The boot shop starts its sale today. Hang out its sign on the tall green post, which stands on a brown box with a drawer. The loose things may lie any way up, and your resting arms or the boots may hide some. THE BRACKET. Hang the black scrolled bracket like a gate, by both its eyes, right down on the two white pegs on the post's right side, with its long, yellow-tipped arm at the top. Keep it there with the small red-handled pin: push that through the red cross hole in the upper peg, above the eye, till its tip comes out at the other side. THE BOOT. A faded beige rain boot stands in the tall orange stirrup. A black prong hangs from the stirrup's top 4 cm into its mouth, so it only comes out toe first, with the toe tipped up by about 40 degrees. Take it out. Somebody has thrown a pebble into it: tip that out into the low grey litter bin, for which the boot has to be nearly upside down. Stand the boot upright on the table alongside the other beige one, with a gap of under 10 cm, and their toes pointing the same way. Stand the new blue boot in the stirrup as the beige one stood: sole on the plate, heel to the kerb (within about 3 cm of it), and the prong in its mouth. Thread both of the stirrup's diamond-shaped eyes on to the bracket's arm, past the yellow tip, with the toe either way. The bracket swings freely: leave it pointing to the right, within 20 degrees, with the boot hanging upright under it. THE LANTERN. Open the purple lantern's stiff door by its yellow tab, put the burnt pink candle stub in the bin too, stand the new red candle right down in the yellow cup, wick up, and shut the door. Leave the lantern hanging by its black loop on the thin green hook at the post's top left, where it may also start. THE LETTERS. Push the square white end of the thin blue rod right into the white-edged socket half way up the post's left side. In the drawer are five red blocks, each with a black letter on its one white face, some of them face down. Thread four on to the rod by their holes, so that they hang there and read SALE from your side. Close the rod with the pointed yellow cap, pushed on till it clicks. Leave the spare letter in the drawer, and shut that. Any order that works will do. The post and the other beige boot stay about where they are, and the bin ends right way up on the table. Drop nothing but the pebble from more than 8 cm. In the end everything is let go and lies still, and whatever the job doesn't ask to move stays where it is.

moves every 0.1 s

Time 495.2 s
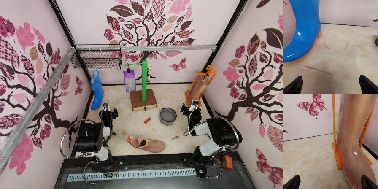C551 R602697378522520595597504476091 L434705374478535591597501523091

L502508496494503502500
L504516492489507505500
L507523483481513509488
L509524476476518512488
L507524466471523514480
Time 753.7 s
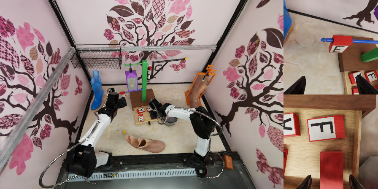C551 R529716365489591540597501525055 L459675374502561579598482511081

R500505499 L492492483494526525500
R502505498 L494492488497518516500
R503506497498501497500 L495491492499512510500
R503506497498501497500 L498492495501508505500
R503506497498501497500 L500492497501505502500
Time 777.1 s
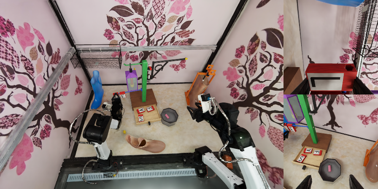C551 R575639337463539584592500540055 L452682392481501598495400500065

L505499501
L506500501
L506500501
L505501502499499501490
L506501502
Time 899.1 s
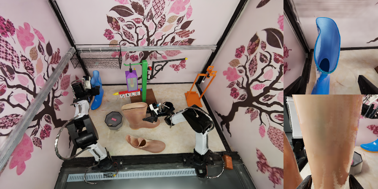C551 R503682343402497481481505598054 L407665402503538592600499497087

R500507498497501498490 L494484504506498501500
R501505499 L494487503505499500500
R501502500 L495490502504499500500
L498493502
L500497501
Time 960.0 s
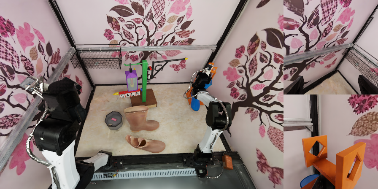C551 R636643419573490567568497426020 L416583322426511567559463572088

R500470491506501498490
R500471491506501498490
R500471491506501498490
R500471491506501498490
R500471491506501498490
R500472491506501498490
R500472491507501498490
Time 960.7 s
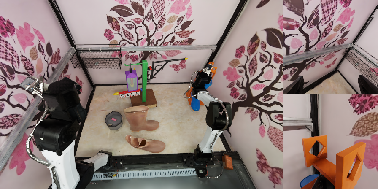C551 R636642419573490568567495426020 L416583322426511567559463572088

R500473491507501498490
R500475492508501499490
R499477493509500500490
R499480495509500501490
R499483497508499501490
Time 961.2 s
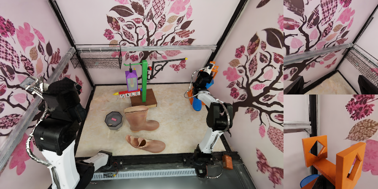C551 R636639417574488566566494425020 L416583322426511567559463572088

R499487498507499501490
R499492499505499501490
R499497500504499501490
hold
R499501501
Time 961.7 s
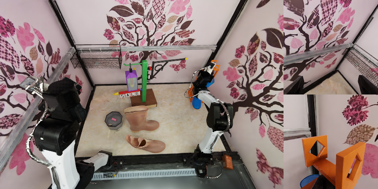C551 R636635417574485566566499425020 L416583322426511567559463572088

R499502502
R499503502
R499503502
R499503502
R496503505498496500490
R493503508497493500490
R488500512496486500490
R485497514495481500490
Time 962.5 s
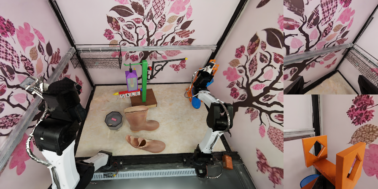C551 R634636419569485571571499430020 L416583322426511567559463572088

R480490514495476501490
R478484512496473501490
R476482512497470502490
R475483513498469502490
R475489514499468501490
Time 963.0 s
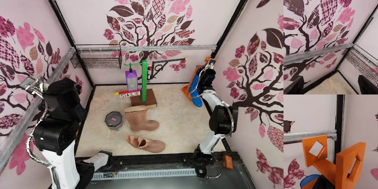C551 R627630423543488590590499457020 L416583322426511567559463572088

R475494515499468501490
R476499514499468500490
R477501513499469500490
R477500511499469500490
R478502510498469501490
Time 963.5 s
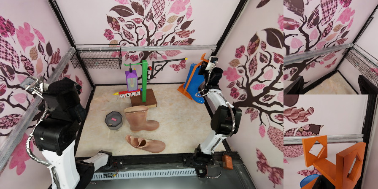C551 R620626426506487599600500494020 L416583322426511567559463572088

R478505509497469501490
R480510508496470501490
R480514505494470501490
R480516504493470502490
R481516502493471502490
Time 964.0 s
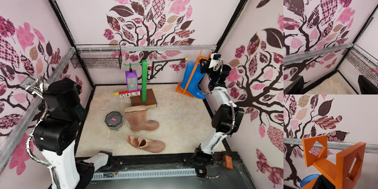C551 R611620424467485593594499533020 L416583322426511567559463572088

R482516501494471502490
R483518502494472502490
R484520503493472502490
R485520503493473502490
R486519503493473502490
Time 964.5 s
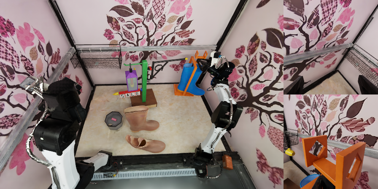C551 R603617421434486574575497566020 L416583322426511567559463572088

R489519503493475502490
R493520505493477502490
R495522509492485503490
R497524514491492505490
R497525517490500506490
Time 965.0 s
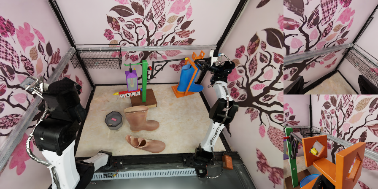C551 R597616416415488551552491585020 L416583322426511567559463572088

R496524521490504508490
R497524523489506508490
R498524523489507509490
R504523523488508509490
R509520522489509508490
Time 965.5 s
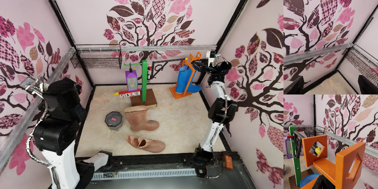C551 R592618416413489548549492587020 L416583322426511567559463572088

R511516521490509508490
R511516521490509508490
R511515521490509508490
R510515521490509508490
R510515521490509508490
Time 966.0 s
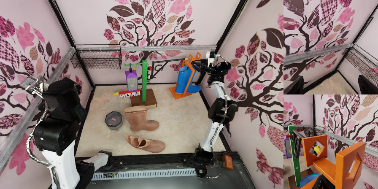C551 R593620417413489549550493587020 L416583322426511567559463572088

R510512519490509508490
R509508515492507507490
R507503511495505505490
R504501506497503503490
R502501504
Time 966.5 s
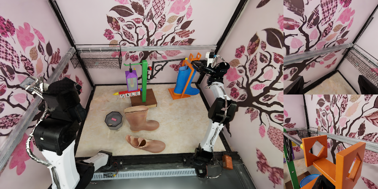C551 R595622421418487556556502583020 L416583322426511567559463572088

R500501501
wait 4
R498500498501499499490
R496501497
R495501496501500499490
R493502495
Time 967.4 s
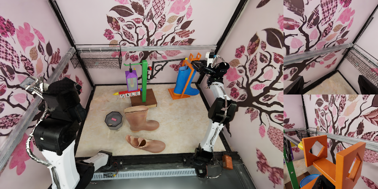C551 R595623422418488557557504582020 L416583322426511567559463572088

R491501493502501499490
R490496491503501498490
R490489489505501498490
R491484488505501498490
R493483488505501499490
